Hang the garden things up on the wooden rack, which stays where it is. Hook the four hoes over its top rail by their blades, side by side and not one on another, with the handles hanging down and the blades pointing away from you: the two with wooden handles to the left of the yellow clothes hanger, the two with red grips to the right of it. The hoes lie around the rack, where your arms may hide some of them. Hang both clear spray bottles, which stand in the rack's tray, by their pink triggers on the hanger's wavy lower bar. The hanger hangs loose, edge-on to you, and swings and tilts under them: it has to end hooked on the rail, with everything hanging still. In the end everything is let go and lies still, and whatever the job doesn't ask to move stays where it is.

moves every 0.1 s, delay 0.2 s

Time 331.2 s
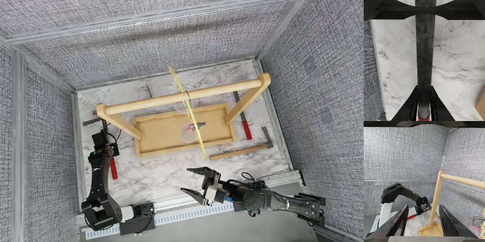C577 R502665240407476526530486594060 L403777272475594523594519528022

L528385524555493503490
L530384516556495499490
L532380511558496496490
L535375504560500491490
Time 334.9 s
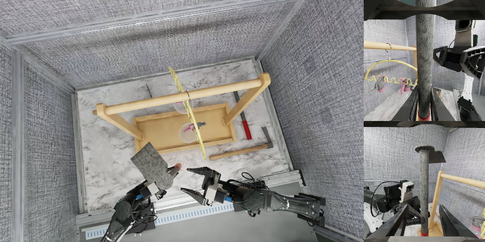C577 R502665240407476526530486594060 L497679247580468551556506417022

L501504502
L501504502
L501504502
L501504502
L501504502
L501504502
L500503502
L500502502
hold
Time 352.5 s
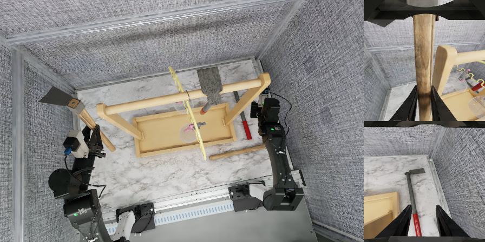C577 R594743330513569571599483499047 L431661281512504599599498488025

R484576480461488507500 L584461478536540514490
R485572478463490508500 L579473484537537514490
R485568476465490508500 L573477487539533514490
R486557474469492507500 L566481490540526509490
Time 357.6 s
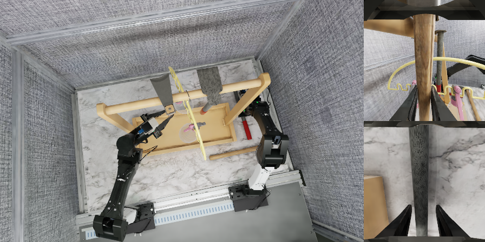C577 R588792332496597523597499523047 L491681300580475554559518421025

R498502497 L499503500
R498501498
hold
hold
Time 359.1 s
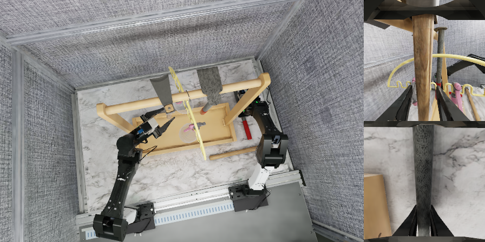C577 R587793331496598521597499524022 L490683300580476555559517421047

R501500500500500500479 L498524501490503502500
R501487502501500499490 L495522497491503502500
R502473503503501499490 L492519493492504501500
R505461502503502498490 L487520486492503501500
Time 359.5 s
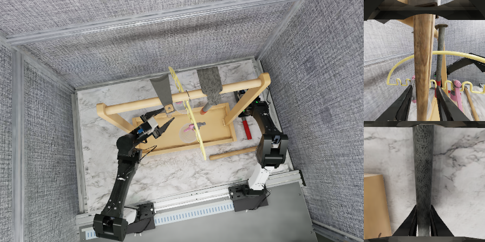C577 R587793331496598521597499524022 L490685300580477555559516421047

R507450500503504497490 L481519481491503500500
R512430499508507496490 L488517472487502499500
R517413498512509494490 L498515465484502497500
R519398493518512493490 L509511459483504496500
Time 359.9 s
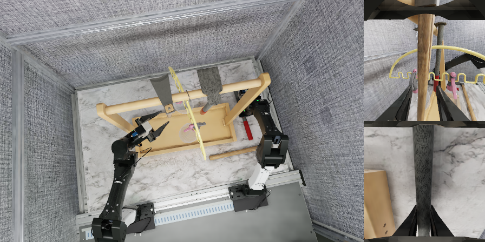C577 R587790330496599517597500524022 L485688297581478555558514420047

R520392490522513491490 L514509459482504496500
R520391486526515491490 L517510460482504496500
R519393483528516490490 L518512461481504496500
R518393483532518491490 L517514462481504496500
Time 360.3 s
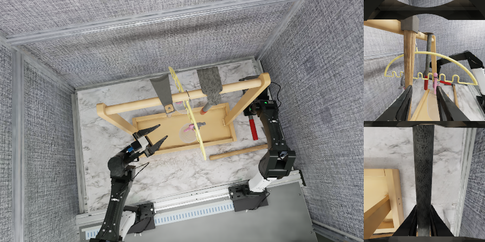C577 R591764327504596529598491516022 L485684281581477553556508418047

R518392484535520493490 L516515462481505496500
R512389485540521496490 L514516465482505497500
R507386485544522499490 L512517467483505498500
R498383484548522504490 L510517474485505499500
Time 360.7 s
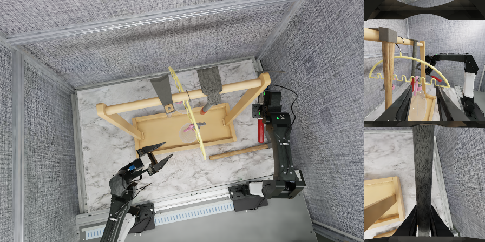C577 R595736322517584551598482497022 L490680264583474549551501414047

R491378483552522509490 L509519479486504500500
R484376482555519516490 L508518489489503502500
R481373479557517521490 L507516496492502503500
R479374474557513528490 L505518504492501503500
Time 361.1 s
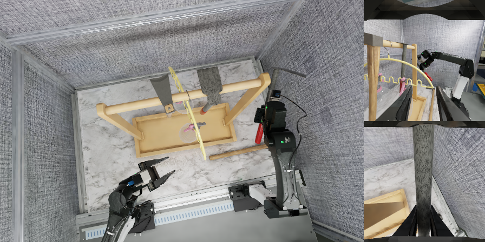C577 R591711315524565572597489478022 L493677251585471544545498411047

R479374470556510534490 L505519507491501503500
R478375465555504540490 L505519507491501503500
R477376460553500544490 L505519507491501504500
R474378455550491548490 L505519506491501504500
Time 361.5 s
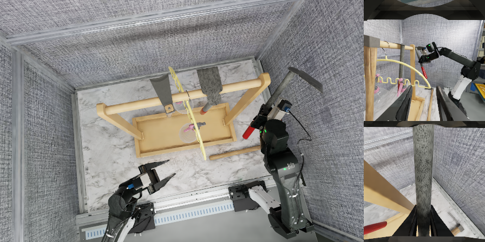C577 R580685308517538591595519475022 L493677250585470543544498410047

R471379450547484551490 L506519506491501504500
R473382446543479551490 L505518506492501503500
R471385441540473550490 L504515505493501503500
R460402444533468540490 L503512504495500502500
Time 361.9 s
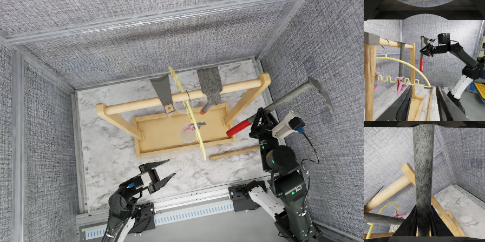C577 R567662297496511599582557497022 L493678250586472543544496410047

R449419448528464530490 L502507502497500501500
R440440452525464515490 L501502500
R436456455524466504490
R435472458526471492490 L499498500
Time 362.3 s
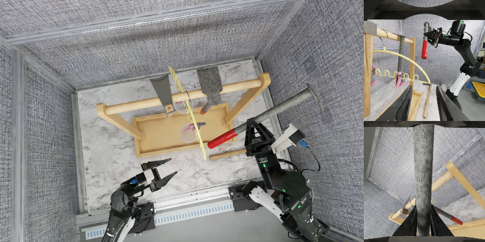C577 R548645284465488593559575532022 L494682251587476544543491410047

R435483460528475485490 L499498500
R439491462532480481490 L499498500
R444493463535483480490 L499498500
R454492466536486483490 L499498500
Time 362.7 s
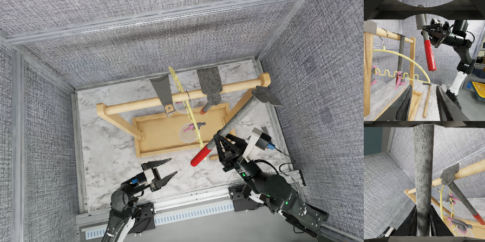C577 R523648273434488574556558560022 L495682251587477544543491410047

R462489470536488486490 L500498500
R474483475531491493490
R482478479527493499490
R496470485519496506490
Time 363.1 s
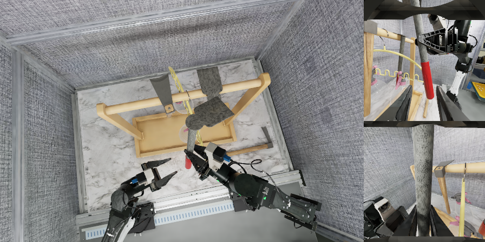C577 R503662264418499557556521580022 L494682251586476545544491411047

R506463491513499512490
R512457495510500516490
R513456495508500517490
R513455495507500517490
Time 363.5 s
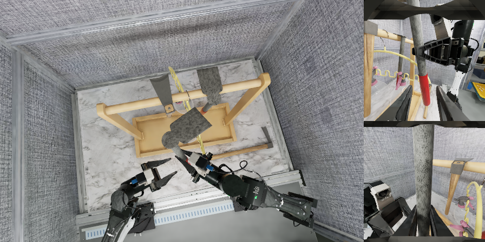C577 R497667261415503552552504585022 L494682251586476545544492411047

R513455495507500518490
R514455495507500518490
R513456495506500518490
R513459495506500516490
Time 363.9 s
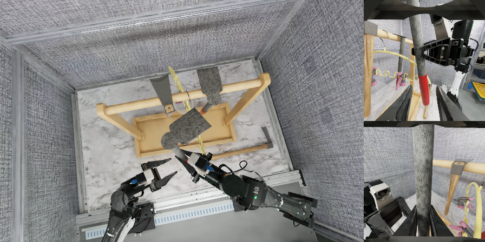C577 R497667261415502552552503585022 L494682251586476544544492410047

R510465496505500514490
R506474498504500511490
R501483499502500508490
R499491500501500505490
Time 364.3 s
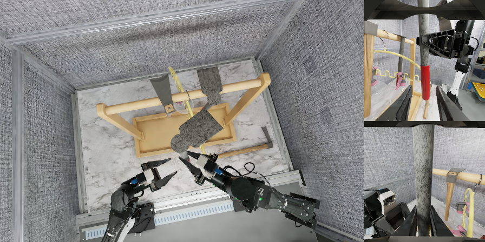C577 R500660260415493552552504585022 L494682251586476544544492410047

R498496500
R498500501
R498503501
R498504501
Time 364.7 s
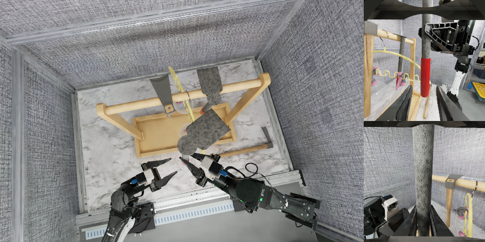C577 R501655259415485551551506586022 L494682251586476544544492410047

R498504502
R498504501
R498504501
R498504501
R498503501
R498503501
R499503501
R499502501
hold
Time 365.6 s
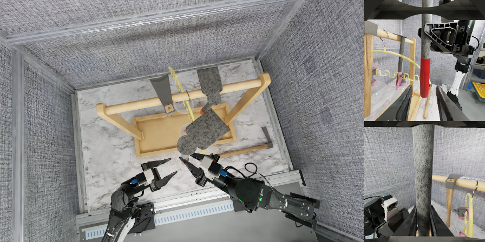C577 R500655259415485551551506586022 L494682251586476544544492410047

hold
L504498504500499501492
L509496509500498501492
L517491512501499501495
L521485514
L522483512503499501500
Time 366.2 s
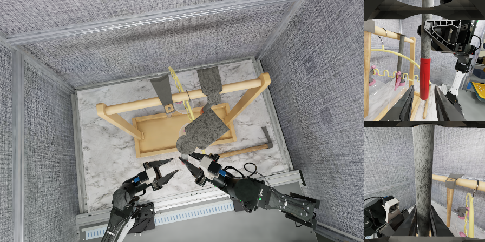C577 R500655259415486551551506586022 L497682253587477544543490410040

L521483511503498500500
L515487507503499500500
L510490505
L504492502
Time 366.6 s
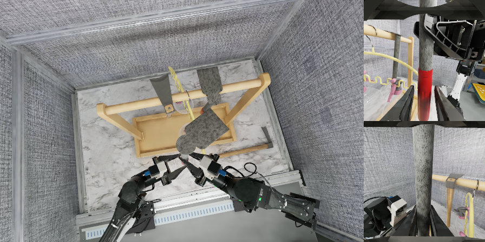C577 R500656259415486551551506586022 L505680257588478543542490410040

L501491500
L499491499
L498491499
L499491499
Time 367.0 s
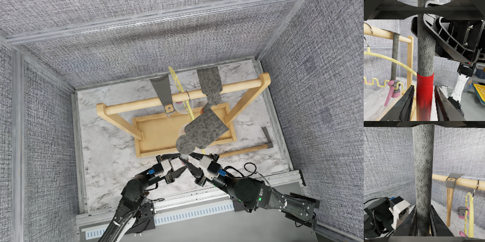C577 R500656259415486552551506586022 L507680258587478543542490410040

L499491499
L499492499
L499496500
hold
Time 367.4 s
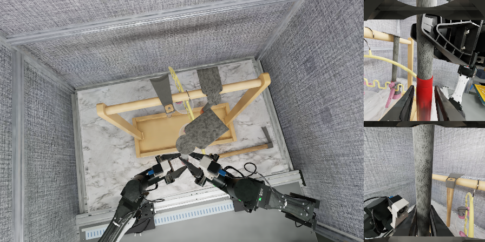C577 R500656259415486552551506586022 L507678257587477543543492410040

hold
L500501500499501501460
L500501500499501501460
L501501500499501500476
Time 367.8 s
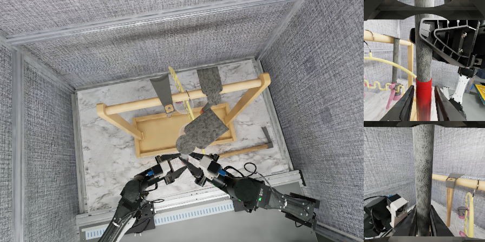C577 R500656259415486552551506586022 L507677257587477543543493410040

L501501499500501500475
L501501499500501500475
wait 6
R496512501499500495527
R493524503497500491527
R497535501496501487522
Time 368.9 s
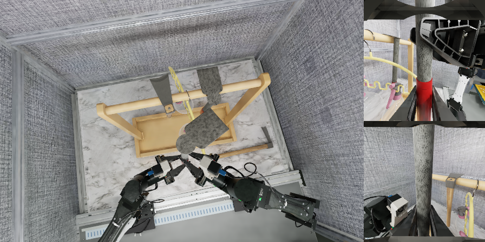C577 R500656259416486552551507586024 L507678258587477543543492410026

R501547499495502482500 L497492498503499498490
R513552494497502479500 L495485495505499497490
R524556489498502477500 L495485495505499497490
R540566490502502469500 L495485495505499497490
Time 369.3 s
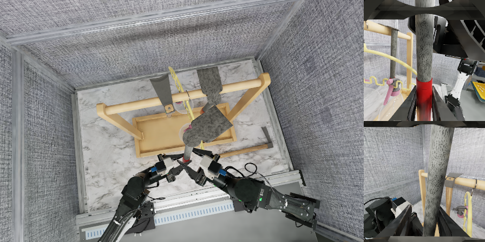C577 R501656260416487553552507585047 L508682258589482543541490410026

R550576493505501461500 L496486495505499497490
R558589504506503453500 L496486496504499497490
R562598513505506448500 L497488497504499497490
R558605519501508445500 L498492499502499498490
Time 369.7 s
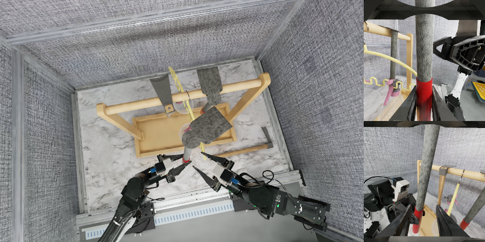C577 R516665256416498554554493584047 L508680258588481542541490409026

R554607520498509445500 L499496501
R546611523493508446500 L501491502501498497490
R541614525488507446500 L504484503501497495490
R538613522484504448500 L510472501503496492490
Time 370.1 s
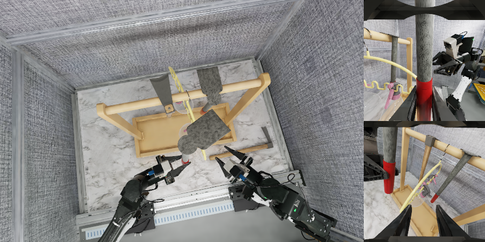C577 R534680263428518566559467574047 L507678257588478542542493409026

R539609517481501451500 L516463498504496490490
R540606509478497453500 L527455498505495488490
R542603503476493455500 L534453500505492487490
R540601496473488458500 L549461509504485488490
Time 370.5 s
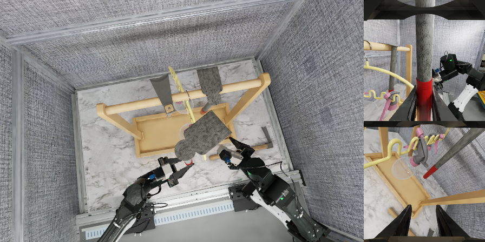C577 R546705275452549573550447568047 L510671256585471543543493410026

R540601491471484460500 L558472518503477490490
R538598488470480465500 L566492528500469494490
R537593486470477469500 L567508534497463497490
R537590481468476474500 L557529547495457502490
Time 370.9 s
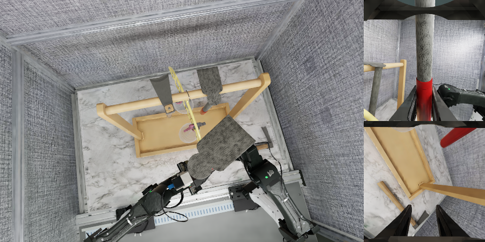C577 R557731282476575562526444578047 L526655253578455545546493412026

R536589476467475478500 L545541557495454505490
R536583469467476484500 L526552567494452508490
R535578463467477488500 L512557573493451509490
R530564460470482493500 L504562569493454510490
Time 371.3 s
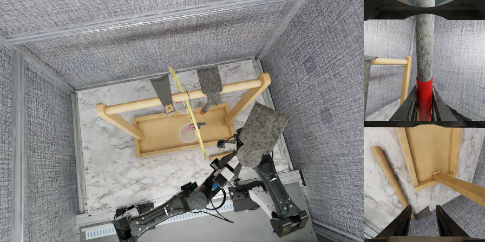C577 R571759284493593537497463593047 L551663265554456572577489437026

R525555458472485495500 L502563564494458510490
R517538458476491497500 L499562562496466511490
R512527457478495498500 L499560562498473511490
R507518459480497499500 L499552560503486511490
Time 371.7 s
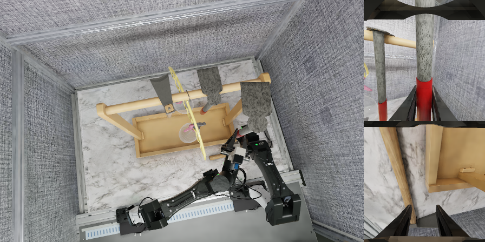C577 R580775282498598520483480596047 L554679283521463591596490474026

R505515460481498499500 L500544557508496510490
R503515460481498499500 L501538548508503510490
R503514460482499500500 L506532539508508510490
R503514460482499500500 L512525525506509510490
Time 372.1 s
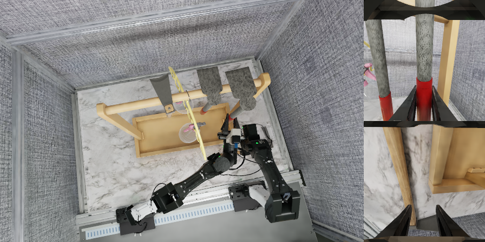C577 R583778282499599517479483596047 L548697304499464593600495499026

R503514460482499500500 L516521516504509510490
R503512463483499500500 L520519508502509510490
R502508469486500499500 L521518505501508510490
R502504475489500499500 L522518504500508510490
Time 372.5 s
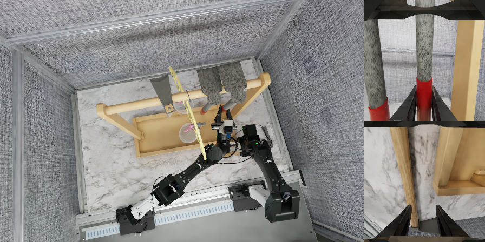C577 R583780279499599513478488597047 L544702313499459591600496500026

R501501481492500499500 L521519505499507510490
R501500486494500500500 L520520506498507510490
R500500491496500500500 L520521506498506510490
R500500495 L518520506498506510490
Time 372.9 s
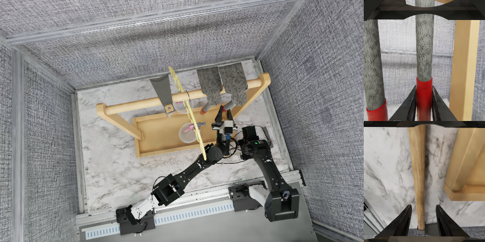C577 R583781274500600504478496597047 L545701313501457590600496498026

L515517505498504508490
L509510503499503505490
L502502501
L498496500
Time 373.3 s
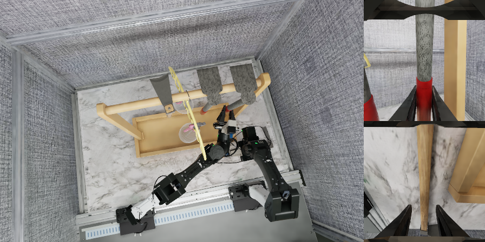C577 R584781271500600501478499597047 L549706314508460591600504493026

L495495500
L495495500
L495495499
L496495498
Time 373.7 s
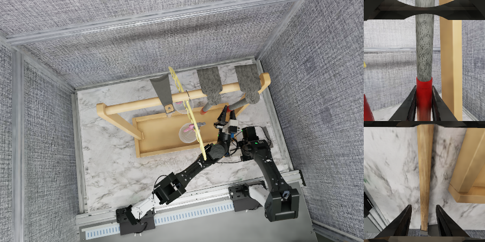C577 R584781271500600501478499597047 L551708314511460591599506491026

L497496498
L497496498
L497497499
L498497499
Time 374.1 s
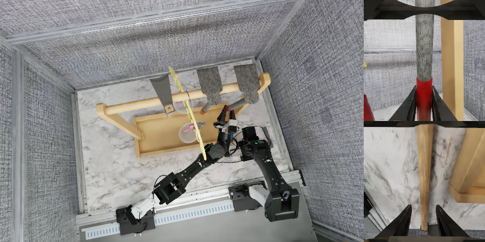C577 R584781271500600501478499597047 L550707314510460591599506491026

L498498499
hold
hold
hold
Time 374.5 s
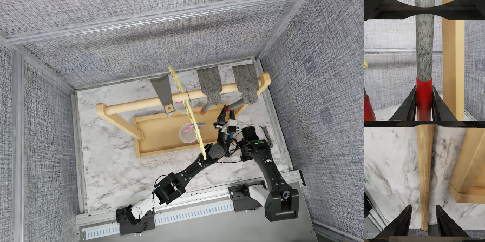C577 R584781271500600501478499597047 L550707314509459591600505492026

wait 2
R500509506502500500500 L497508505497498499490
R499519510504500501500 L495517510495497498490
R499525508 L494519511495497498490
R500526506501500500500 L496521512495498498490
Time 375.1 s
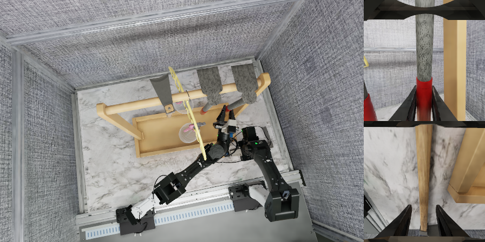C577 R584783272500600502478498597047 L549707314508460591600504493026

R500520505 L498521511496499500490
R500515504 L501522509
R500512503 L504523508498500502490
R500511502 L506525508498500503490
